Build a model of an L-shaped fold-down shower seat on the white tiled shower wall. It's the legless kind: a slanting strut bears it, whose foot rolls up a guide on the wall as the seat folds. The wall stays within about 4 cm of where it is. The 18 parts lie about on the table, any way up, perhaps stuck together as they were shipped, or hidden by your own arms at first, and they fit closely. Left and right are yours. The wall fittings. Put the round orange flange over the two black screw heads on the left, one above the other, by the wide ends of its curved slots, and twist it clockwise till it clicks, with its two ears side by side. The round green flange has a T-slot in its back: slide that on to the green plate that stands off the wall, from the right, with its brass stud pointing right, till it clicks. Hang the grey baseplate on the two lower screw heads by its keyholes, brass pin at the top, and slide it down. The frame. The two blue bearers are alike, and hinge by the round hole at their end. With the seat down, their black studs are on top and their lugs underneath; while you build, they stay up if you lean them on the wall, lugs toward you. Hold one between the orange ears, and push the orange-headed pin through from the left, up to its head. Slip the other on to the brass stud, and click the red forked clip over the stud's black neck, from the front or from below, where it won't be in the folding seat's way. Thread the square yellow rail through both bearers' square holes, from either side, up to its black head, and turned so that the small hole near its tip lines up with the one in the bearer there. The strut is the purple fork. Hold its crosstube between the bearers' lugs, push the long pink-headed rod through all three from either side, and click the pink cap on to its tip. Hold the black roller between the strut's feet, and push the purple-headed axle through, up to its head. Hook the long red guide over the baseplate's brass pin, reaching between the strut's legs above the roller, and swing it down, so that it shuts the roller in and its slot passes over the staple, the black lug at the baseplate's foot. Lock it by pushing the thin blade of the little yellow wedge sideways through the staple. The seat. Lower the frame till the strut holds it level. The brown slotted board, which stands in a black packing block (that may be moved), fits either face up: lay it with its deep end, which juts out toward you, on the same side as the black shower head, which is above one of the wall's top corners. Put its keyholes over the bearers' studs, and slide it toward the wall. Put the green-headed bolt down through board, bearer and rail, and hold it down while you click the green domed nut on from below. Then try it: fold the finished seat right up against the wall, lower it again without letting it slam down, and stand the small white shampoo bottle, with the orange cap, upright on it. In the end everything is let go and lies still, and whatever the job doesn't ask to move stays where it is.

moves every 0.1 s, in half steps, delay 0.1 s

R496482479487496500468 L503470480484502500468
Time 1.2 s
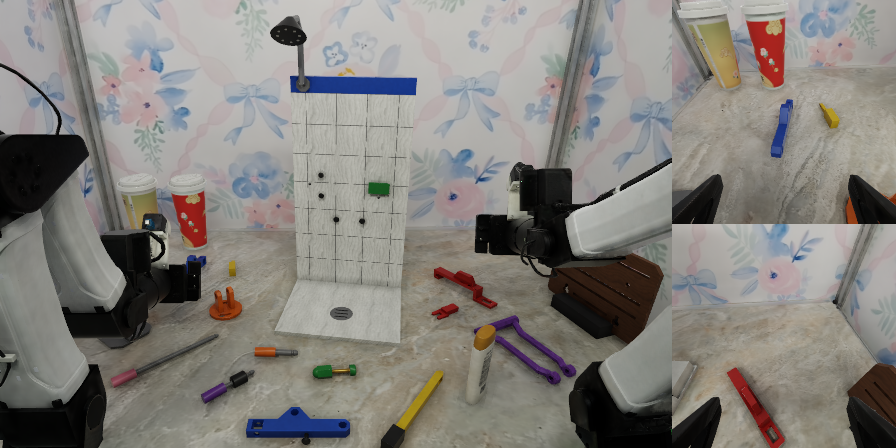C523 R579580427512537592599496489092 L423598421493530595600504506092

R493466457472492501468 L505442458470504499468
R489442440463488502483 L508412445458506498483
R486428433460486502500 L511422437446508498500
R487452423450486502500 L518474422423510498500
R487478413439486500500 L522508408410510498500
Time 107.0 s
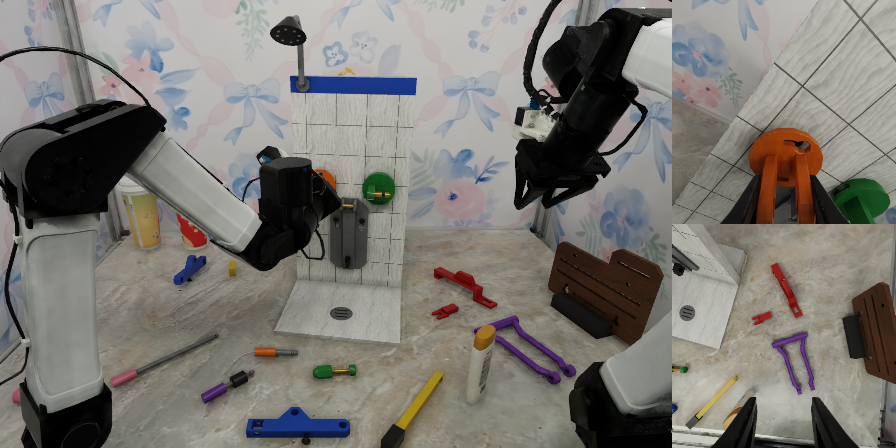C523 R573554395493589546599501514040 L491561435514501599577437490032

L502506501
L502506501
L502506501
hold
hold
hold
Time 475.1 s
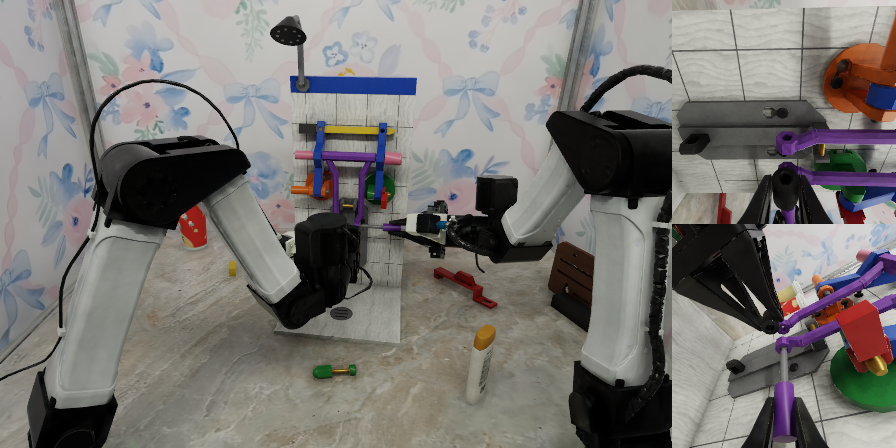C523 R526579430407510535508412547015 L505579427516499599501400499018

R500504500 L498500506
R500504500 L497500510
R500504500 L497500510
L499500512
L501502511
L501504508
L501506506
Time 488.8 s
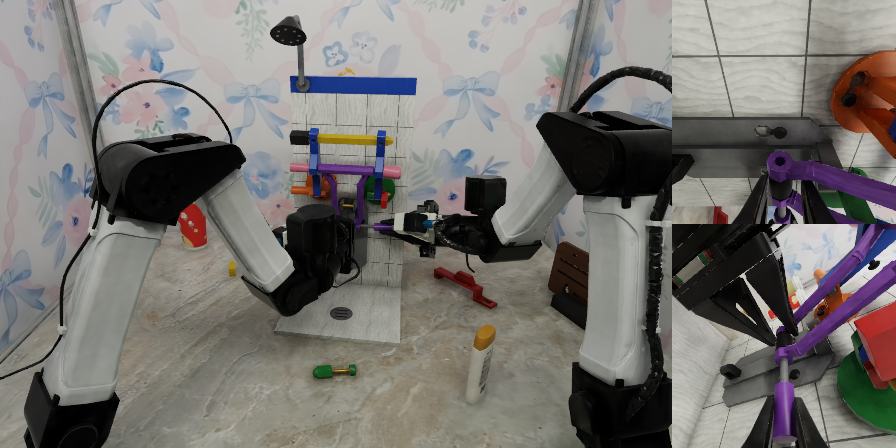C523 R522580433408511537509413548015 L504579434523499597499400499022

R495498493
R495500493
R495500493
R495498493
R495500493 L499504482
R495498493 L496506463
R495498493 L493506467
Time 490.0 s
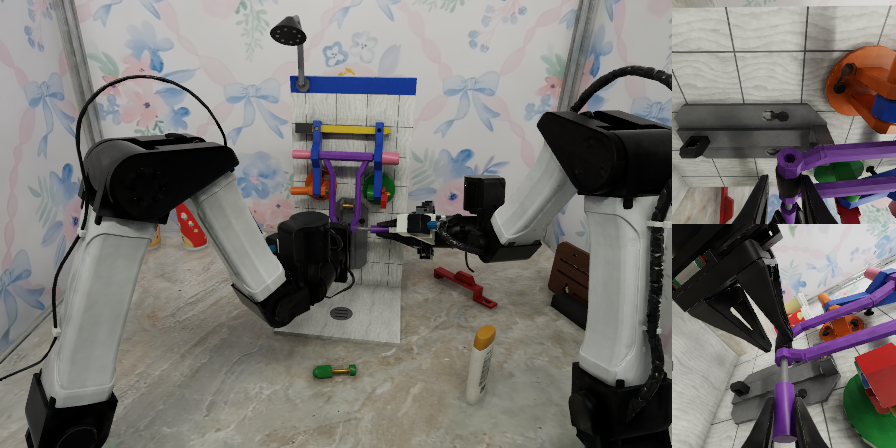C523 R520579428405510529506413549014 L502580427525499597500400500022

R510504526501516498490 L482500481
R510504520500512497490 L480502477
R506504515500508497490 L480502477
R505504509 L479502478
R503504505 L480502480
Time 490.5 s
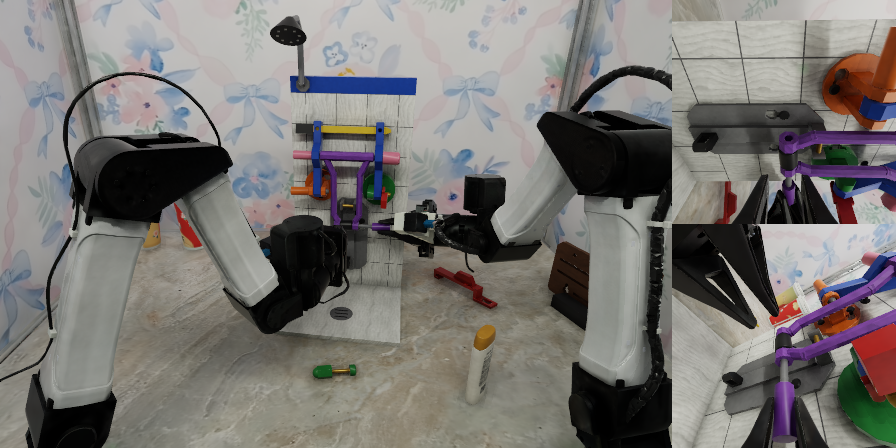C523 R521579431407510535508413548014 L500580424525499597500400499022

R503504502 L482502484
R502504501 L487500487
R500504500 L489502491
R498504499 L491504493
R500504500 L491504493
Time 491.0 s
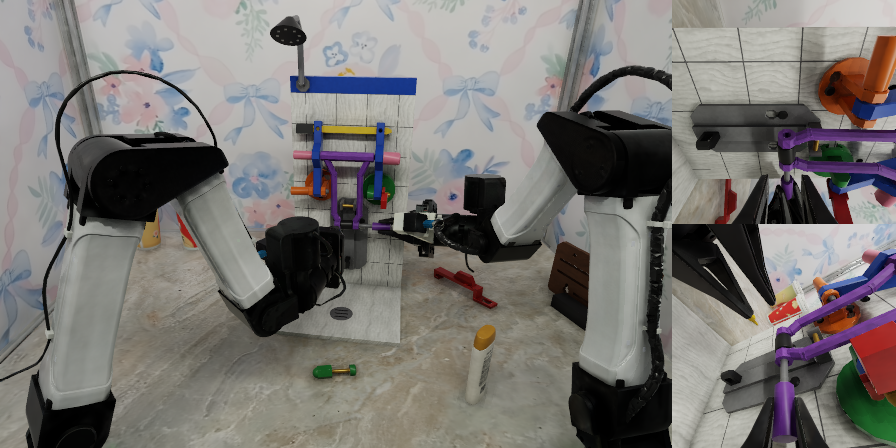C523 R521579431407510535508412547015 L500579423525499597499400499022

L491504493
L492504494
R498504499 L495502496
R500504497
R500504497
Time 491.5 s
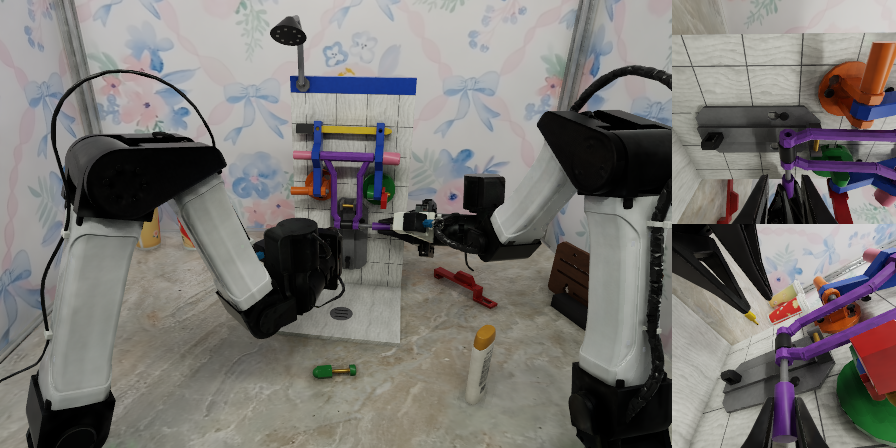C523 R521579432407511535508412548015 L498580422524499597500400499022

hold
R500504497
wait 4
R497502498504498501490
R496502499513498500490
R494502501518496499490
R493504502522496497490
R490504503527496498490
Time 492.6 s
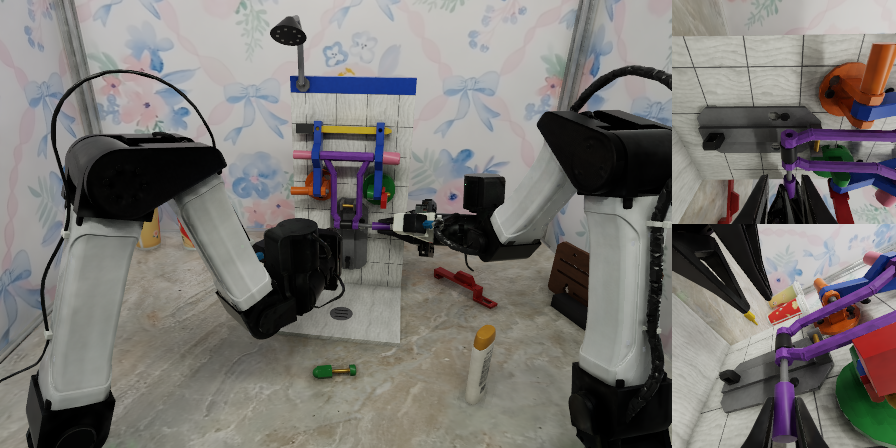C523 R521579432407510535507410544015 L498580422524500597500400500022

R489502501527496498490
R489502501528494499490
R486502499528494499490
R483502499528494499490
R481502498530494498490
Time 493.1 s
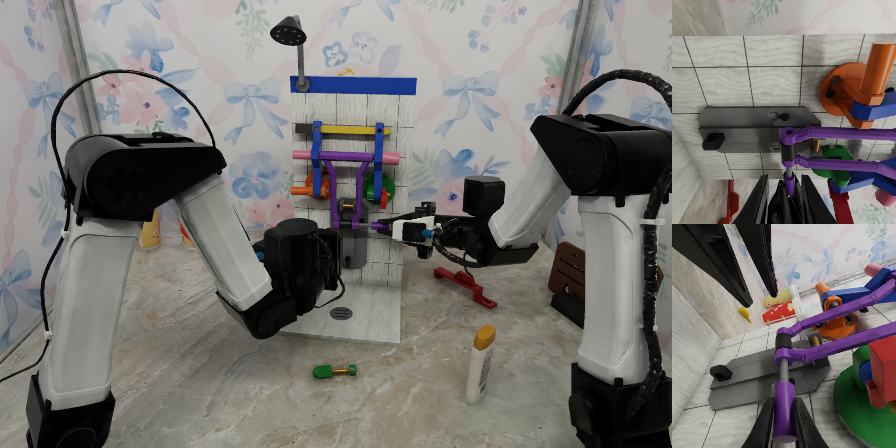C523 R520579433407507535505405532015 L498580422524500597500400500022

R476502499521494499490
R470502499516494500490
R464500500510496500490
R465500503509496502490
R471500505507498501490
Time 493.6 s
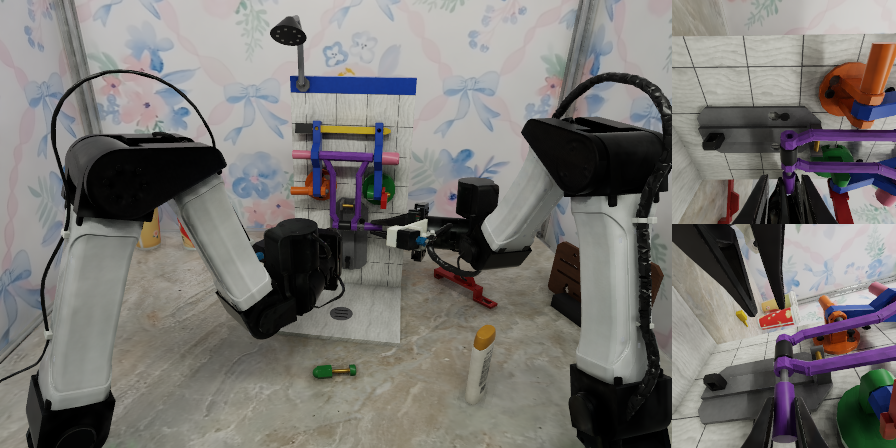C523 R516579431405505532503403526015 L498580422524500597500400500022

R478500508507500501490
R478498503507498501490
R474498500507496501490
R476498499506496502490
R477498500506496502490
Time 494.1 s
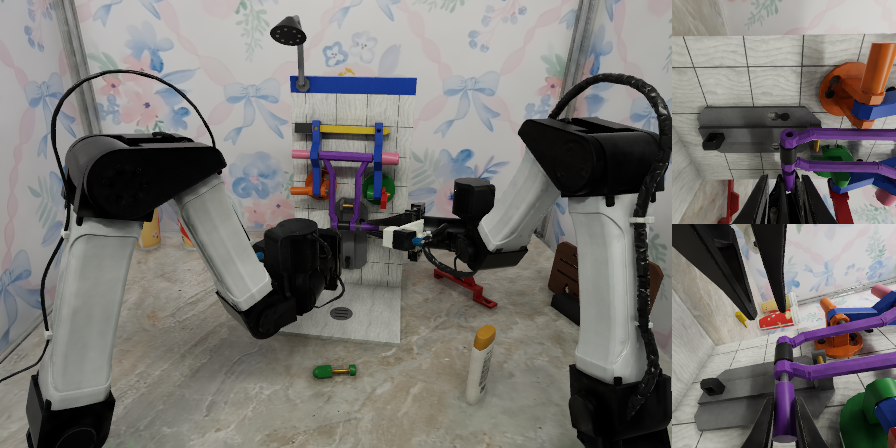C523 R516579432405505532503403525015 L498580422524500597500400500022

R482500504506498502490
R487500507506500502490
R488500509
R489500507
R488500506
R488500506
R488500506
R488500506
R489500504
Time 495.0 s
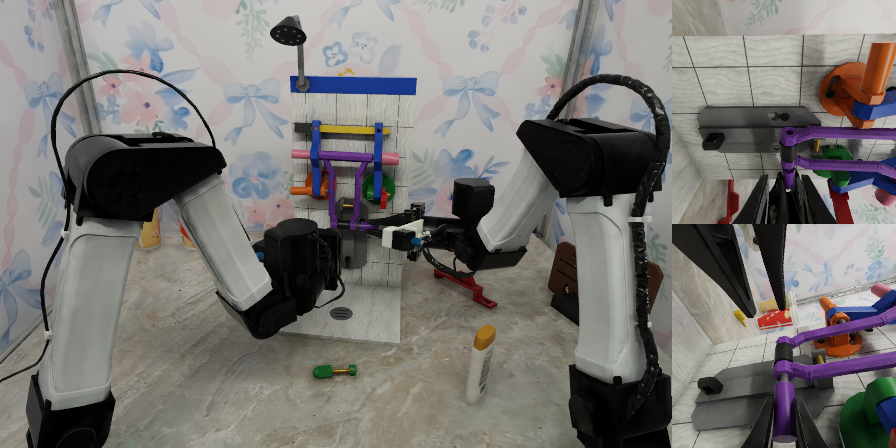C523 R515579433406504533504403523015 L498580422524500597500400500022

R490500500
R493500499
hold
hold
hold
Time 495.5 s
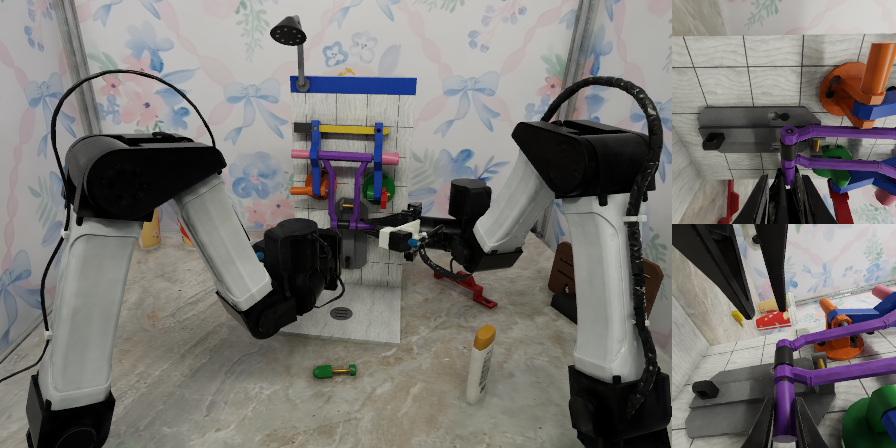C523 R514579433405503532504403522015 L498580422524500597500400500022

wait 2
R490500497
R481498492500498500490
R478498493
R482498494500496500490
R479498488
R479498488
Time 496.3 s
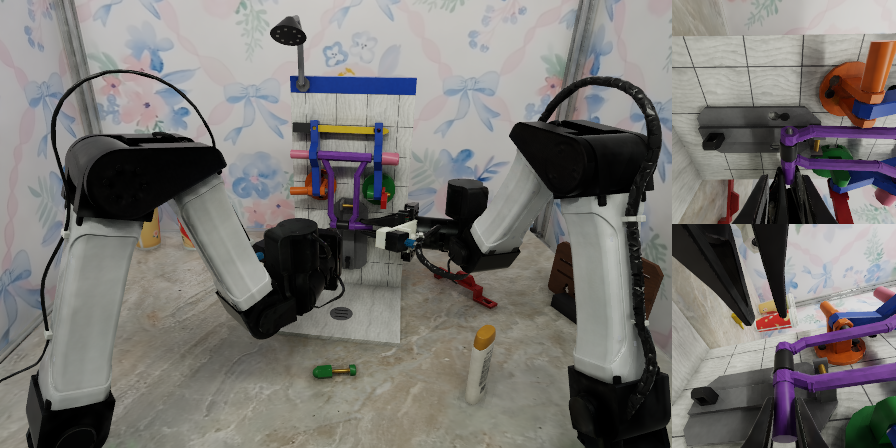C523 R513579433405503532504403522015 L498580422524500597500400500022

R480498490
R486498492
R489500494500498500490
R494500498500500500490
R499500502
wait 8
R503500500500502500490
R509502502
R510502500
R514502498
R518502496
R518502496
R517502495
R515502497
R515502497
R515502497
R515502497
R512502494
R509502495
R507502498
R506502499
R504500501
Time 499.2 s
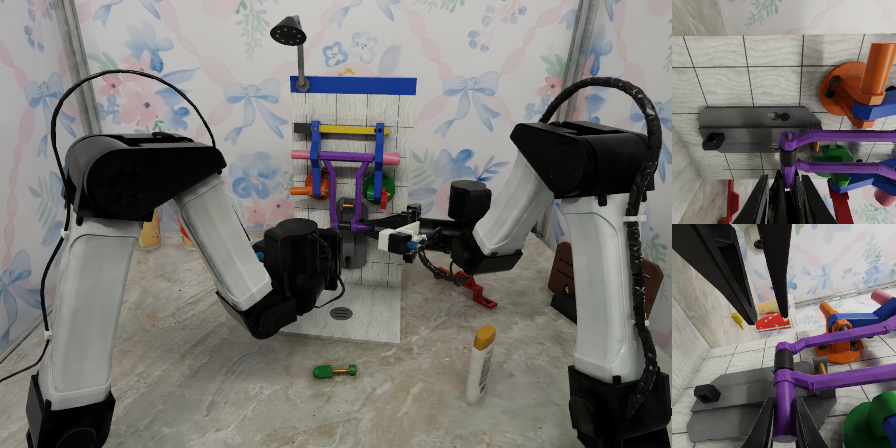C523 R514579432405503532504402521015 L498580422524500597500400500022

hold
hold
hold
hold
hold
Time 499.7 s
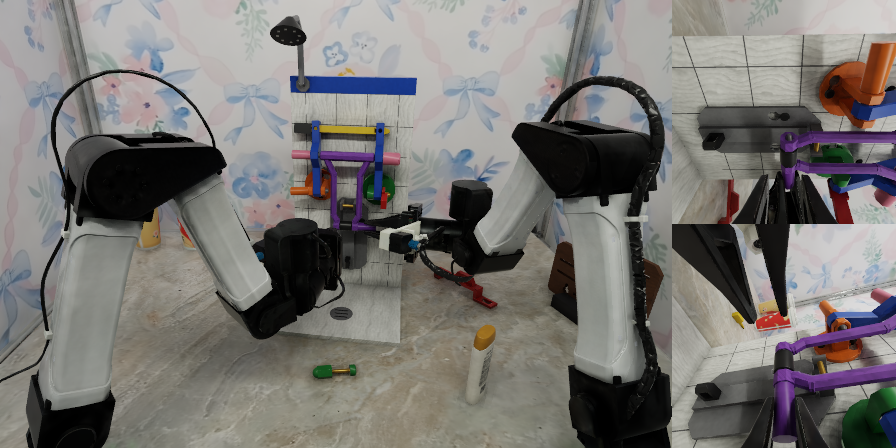C523 R514579432405503532504403522015 L498580422524500597500400500022

hold
R502502501
hold
R503502500498502499514
R503502500498500499512
R500502500500500500510
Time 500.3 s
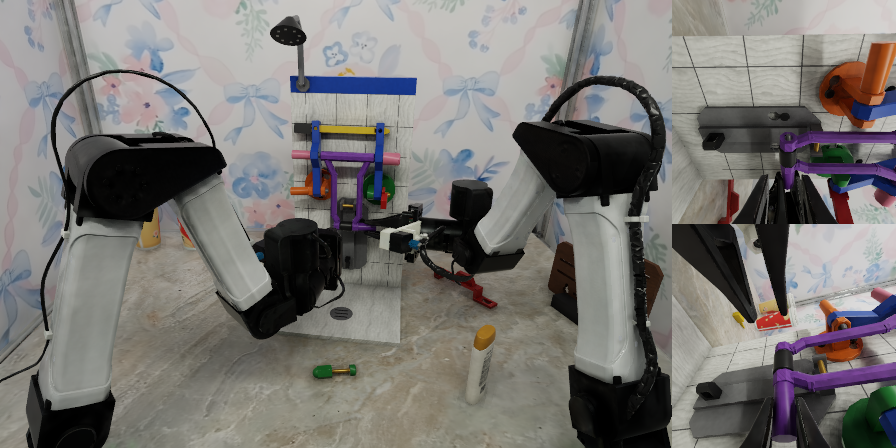C523 R514579432405503532504403522026 L498580422524500597500400500022

R500506500
R499508502
R500508500
R500508500
R500508500
R500508500
R500508500
R500508500
R500508500
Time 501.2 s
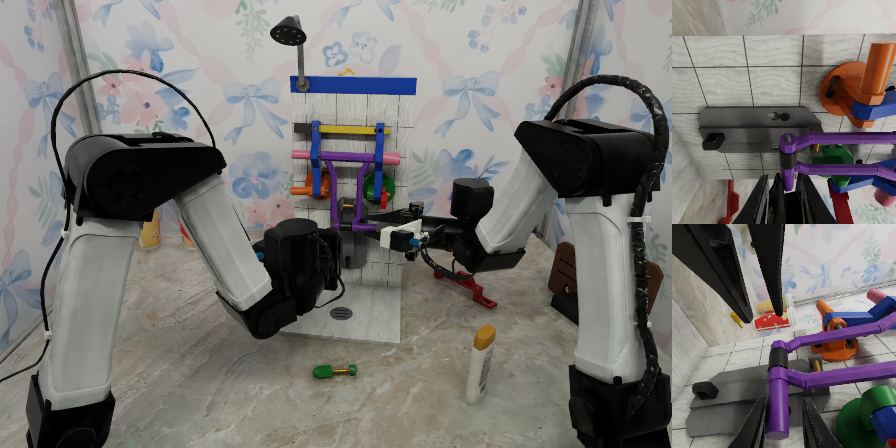C523 R515578432406503533505402521026 L498580422524500597500400500022

R499508502
R499508502
R500506500
hold
hold
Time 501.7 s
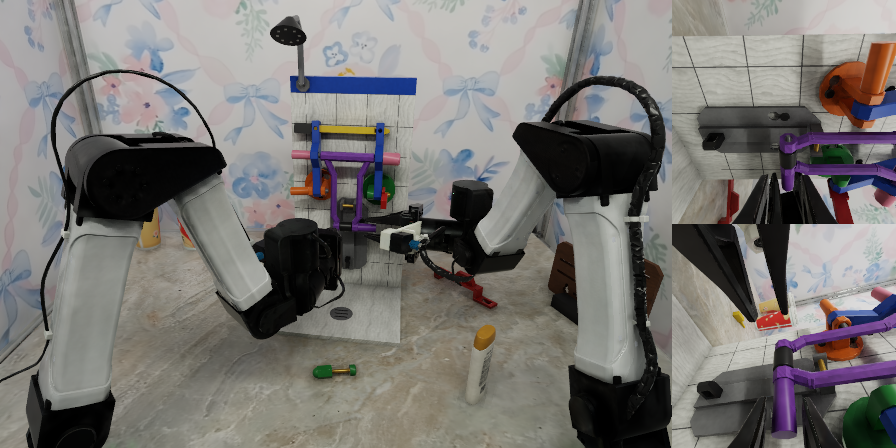C523 R515579432406503533504403522026 L498580422524500597500400500022

hold
R525498491 L480510510498500516522
R548498484498500499500 L458522518492500532522
R573494478497500498514 L446530524488500544512
R581484475497498498514 L439534529489500550500
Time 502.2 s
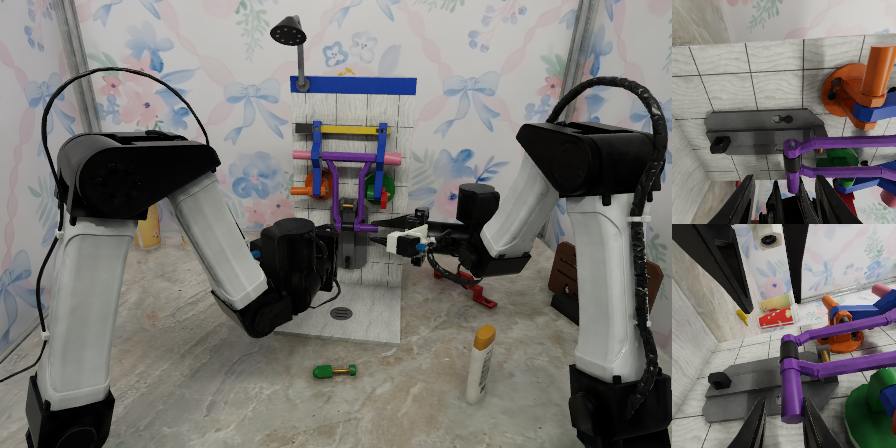C523 R521582431406505534504403525032 L494581423523504597509400502043

R560478476498496499508 L461534520489504540500
R555472475497494500500 L469540514488506541500
R561474474492494501500 L470540512488506541500
R567476473486496502500 L465536516489504540500
R562480498475502503500 L454536520488504544500
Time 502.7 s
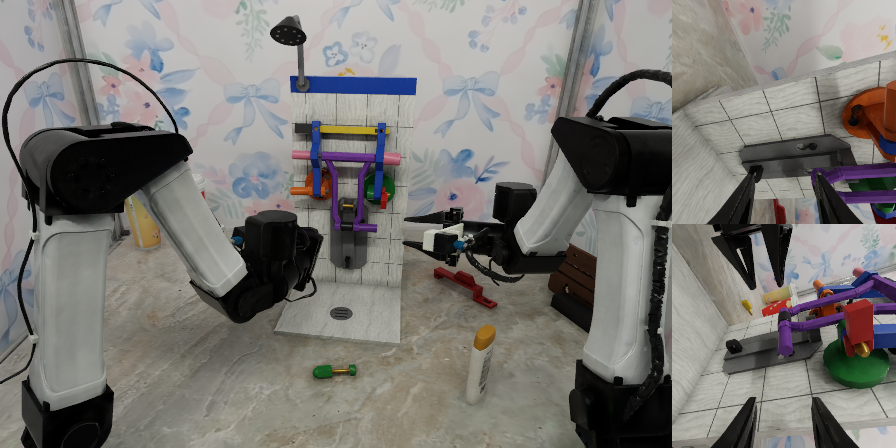C523 R537579429407506536505404529040 L486585427521514597532405507043

R543488516463506504500 L448542520486504550500
R528496535455510505500 L441546523484504556500
R522494550453516504500 L440548521483504558500
R521500557449520503500 L440548521481504559500
R521510560446524504500 L441546523484504559500
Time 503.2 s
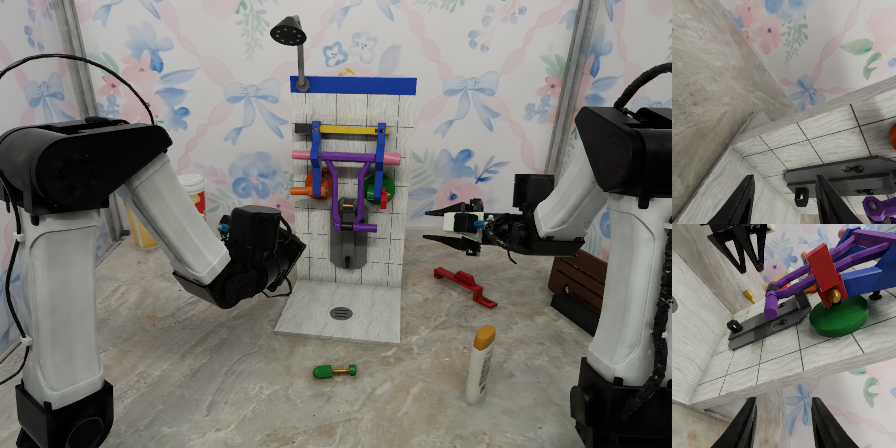C523 R544578435410512541510413548040 L475592431516528595559420514043

R517520559442526503500 L443540524486504557500
R514530557440526501500 L442534528486506557500
R514530554440528501500 L442530531487506556500
R513528551442528500500 L440532531486504557500
R514530547443528498500 L441536530486504557500
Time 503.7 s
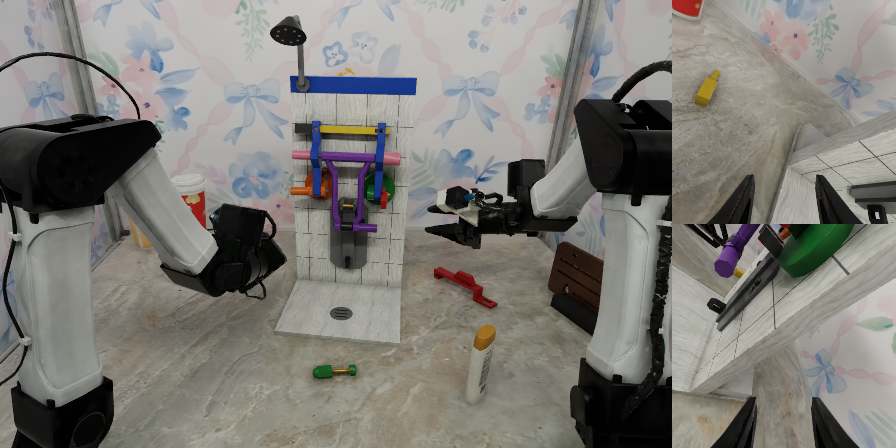C523 R547582446417526549520431570040 L463598435506540592582445519043

R512532543444528497500 L439542529484504559500
R509534537442528496500 L437548529483502560500
R505534532442528496500 L432550528481502559500
R503534525444528494500 L431546530483500560500
R502534520445528492500 L428544530484500559500
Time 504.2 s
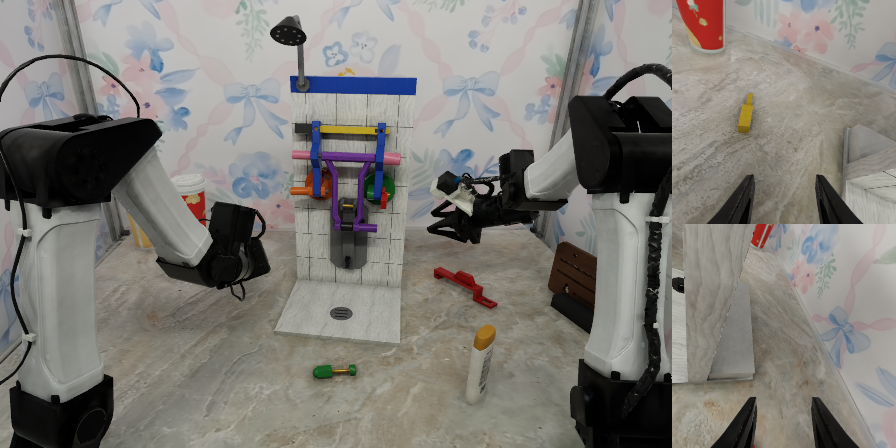C523 R551587455427543552532454583040 L452604439494547588595477519043

R504536514445528490500 L437546545487498549500
R504534511445528490500 L444550558490498538500
R506532505446528488500 L462536549493498525500
R507532498446528485500 L477520530498498516500
R510532490447528484500 L488504516501498508500
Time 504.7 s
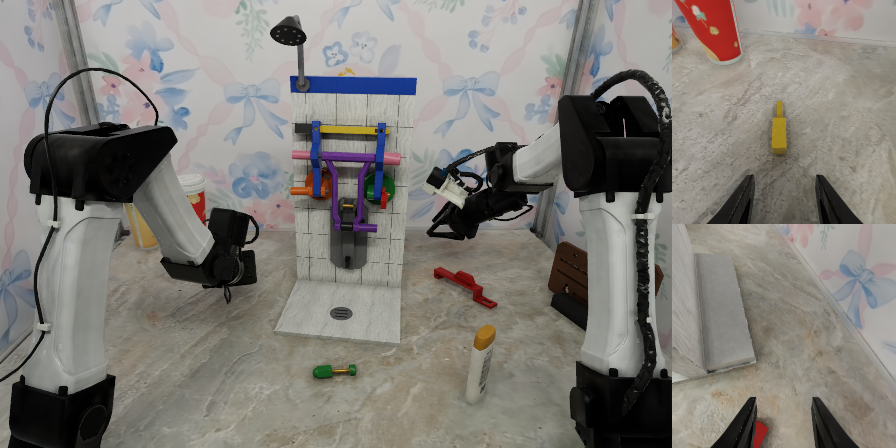C523 R553593459439563548545477586040 L444612445485551585598499518043

R510532485448528482500 L490502513
R513530477448528482500 L490502513
R513526474448528479500 L490502513
R515522468449528478500 L490502513
R514518463450528476500 L491504508
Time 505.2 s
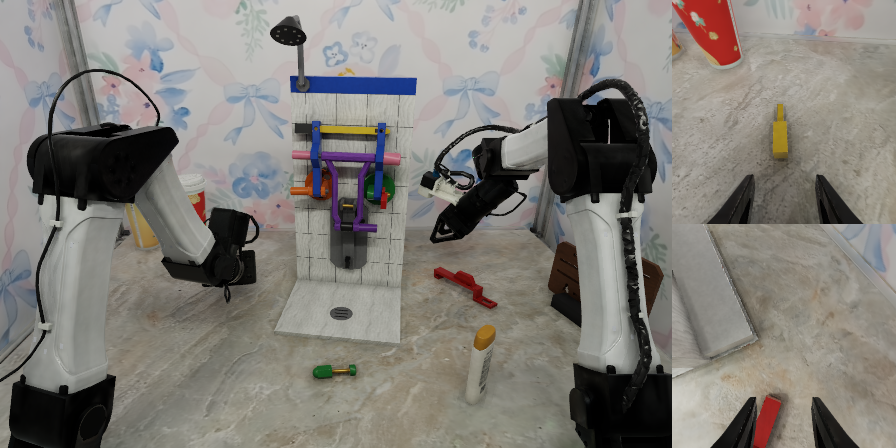C523 R556597459455581537558495581040 L444611447484550585598501518043

R517516452450528473500 L492502504
R520514449451528472500 L496502502
R523508445453526469500
R527504440452526467500
R528498435454524464500
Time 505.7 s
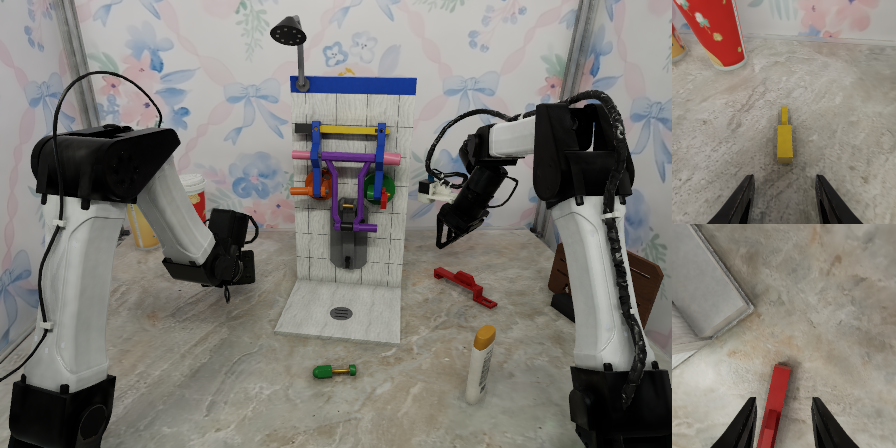C523 R560599453474594521571504570040 L443612447482550585598501520043

R530492432456524463500
R530488427456522463500
R528484428462520465500
R526484434466516468500
R520496442473510476500
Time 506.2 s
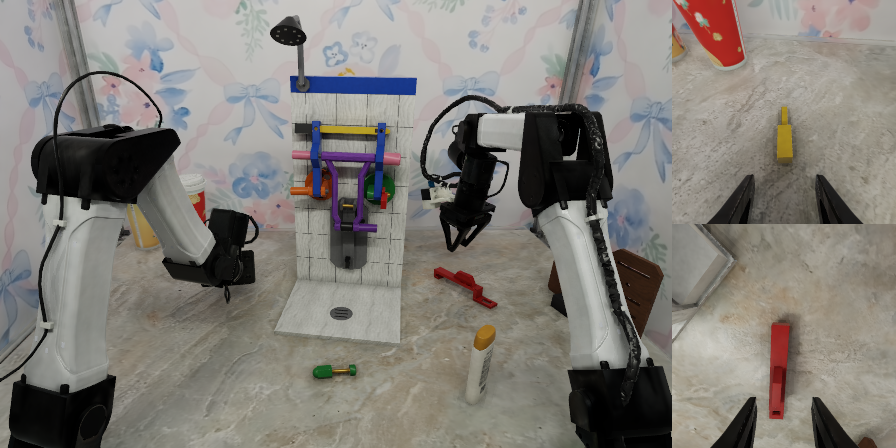C523 R566598446495600504580501559040 L443612447482550585598501520043

R512504459478506483500
R508512468484502488500
R504516472487502490500
R501514476489500491500
R497514478491500493500
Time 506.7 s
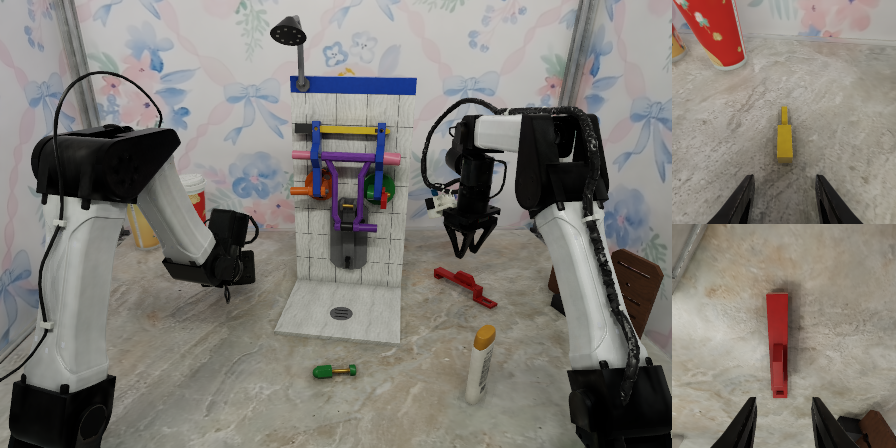C523 R568600442502600497583501556040 L443612447482550585598501520043

R496508482492498494500
R495506483494498495500
R494502485494498498500
R494500485494498498500
R494498485494498498500
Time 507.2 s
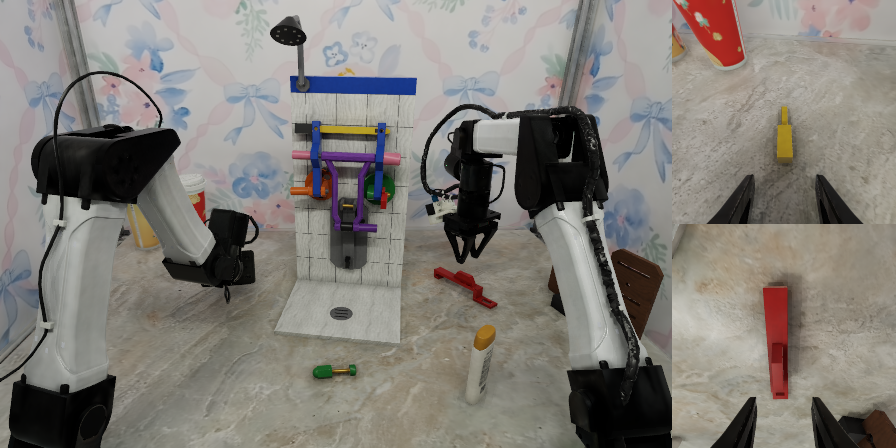C523 R568602441503600496583500556040 L443612447482550585598501520043

R494498485494498498500
R494498485494498498500
R494498485494498498500
R496498486494498498500
R499498489
R502498494
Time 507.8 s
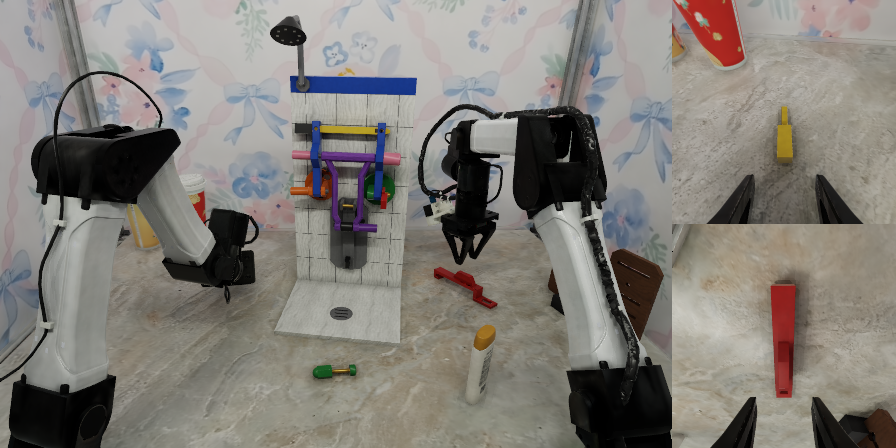C523 R567602440504600494583500556040 L443612447482550585598501520043

hold
hold
hold
hold
hold
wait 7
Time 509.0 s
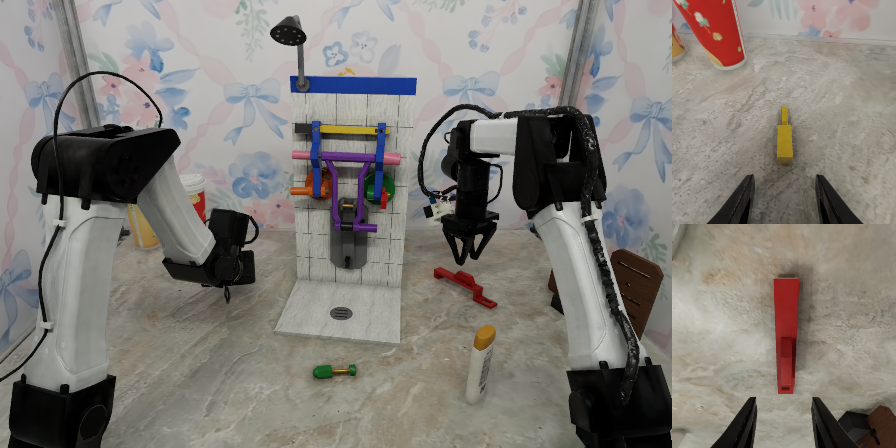C523 R567601439504600493583500556040 L443612447482550585598501520043

hold
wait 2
R503518500 L497508513
R506532499502500501500 L495514526498498499500
R507532498 L494514523
R504534495 L494514523
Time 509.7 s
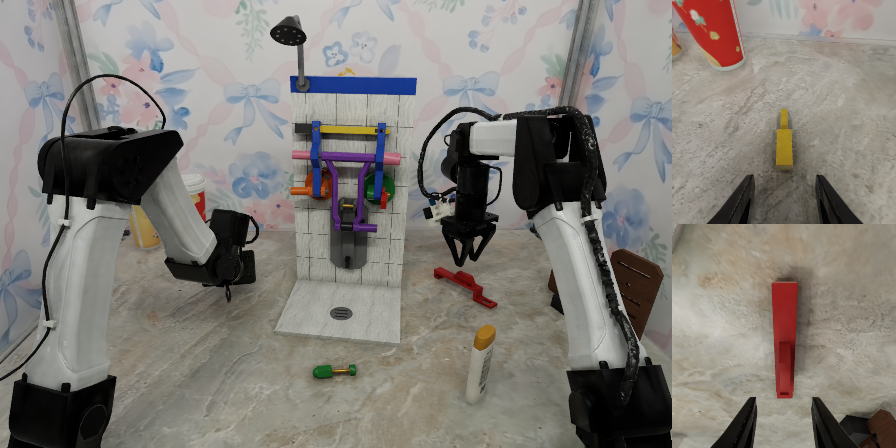C523 R568605439504600492583501556040 L442613450482550585598501521043

R503526502 L495514519
R504524501 L497514520
R503522500 L495514516
R504518501 L496512515
R504516498 L499510514
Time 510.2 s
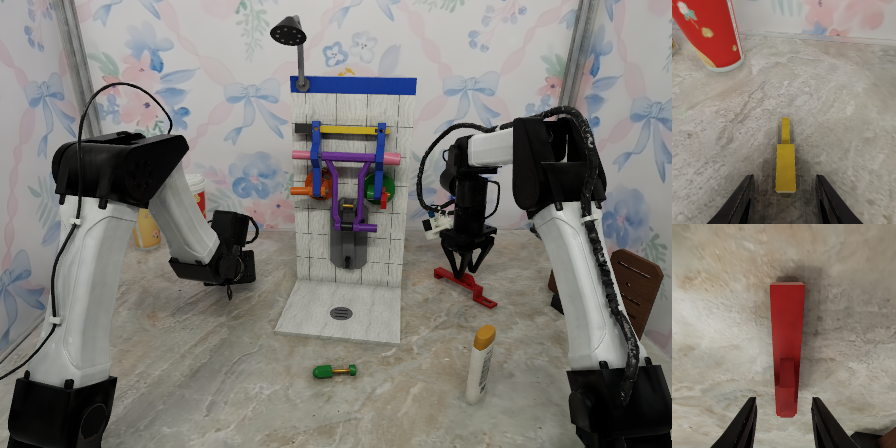C523 R568610439504600493583500556040 L441616454482550584598500521043

R504516498 L499508514
R505516497 L499506512
R505512497 L497506510
R505508497 L497504508
R505504497 L499504504
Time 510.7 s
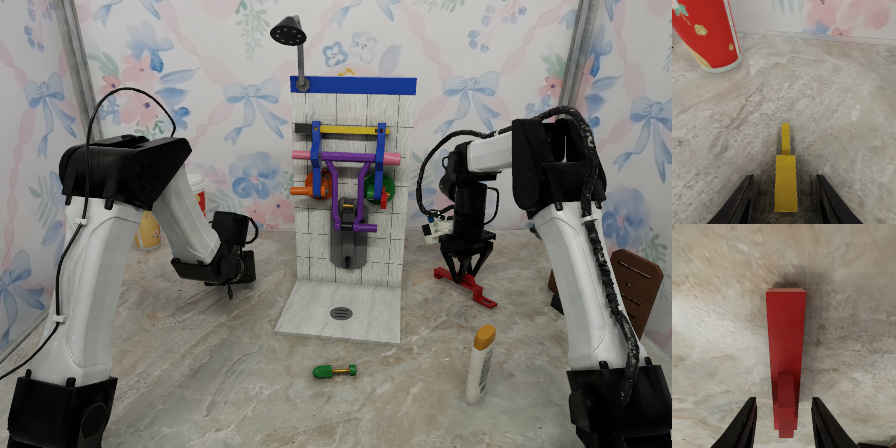C523 R568613439504600494583500556040 L441617457482550584598500521043

R505502497
R505502494
R505500494
R504498495
R503494500
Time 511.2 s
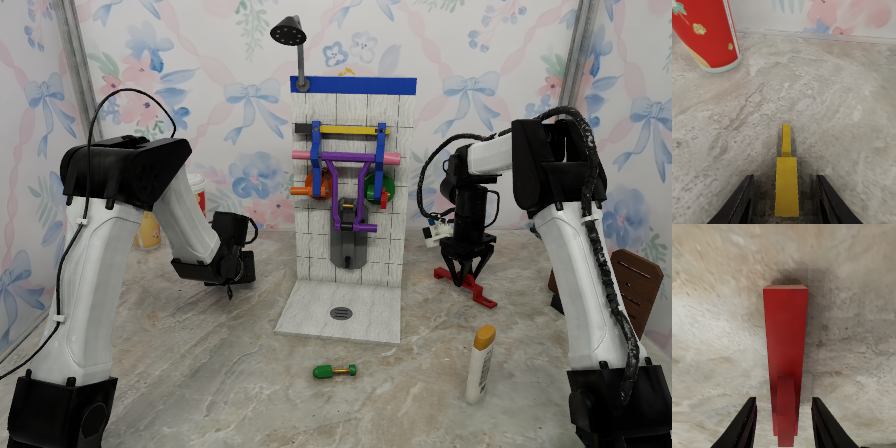C523 R568614439504600493583500556040 L441617457482551584598500521043

R500492500
R500492500
R500490500
R499490502
R499490502
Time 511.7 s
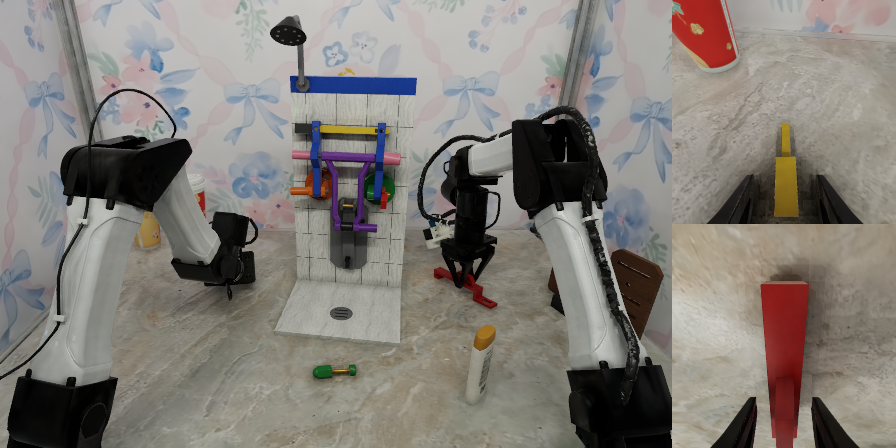C523 R568614439504600493582501557040 L441618457482551584598501521044

R499490502
R499494502
hold
hold
hold
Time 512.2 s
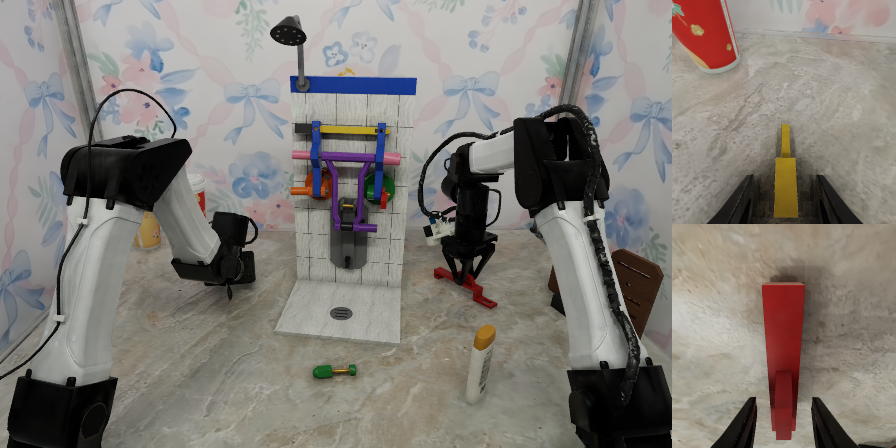C523 R568613439504600494582500557040 L441617457482550584598501521044

R500500500500500500460 L500500500501500498463
R500500500500500500460 L500500500501500498463
R500500500500500500483 L500500500500500500482
R500500500502500501491 L500502497500500500494
R500502500500500500491 L500502497500498500495
